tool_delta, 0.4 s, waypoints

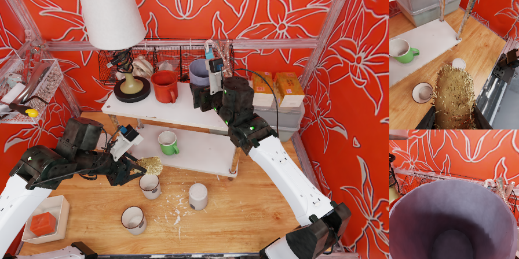R 26 429 549, -41 9 91, 91 -1 42, 78. L -162 553 328, 67 68 31, 58 -21 -79, 40. Camera 882, -1 76 64, 100 1 0

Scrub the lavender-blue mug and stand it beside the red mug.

R447486515507487500489 L500500499500501500490
